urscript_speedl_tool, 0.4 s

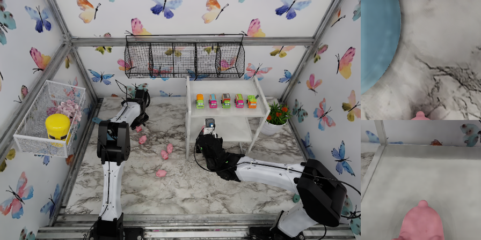R 110 681 484, -6 36 93, 100 0 7, 24. L -234 833 657, -26 91 31, 73 -3 69, 49. Camera 872, 0 77 63, 100 -1 0

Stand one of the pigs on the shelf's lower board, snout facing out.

speedl(in_tool([-0.019, 0.006, 0.016, -0.03, -0.03, -0.02]), a=5) # right
rq_move(200) # right
speedl(in_tool([-0.005, -0.005, 0.023, 0.03, -0.02, 0.00]), a=5) # left
rq_move(112) # left
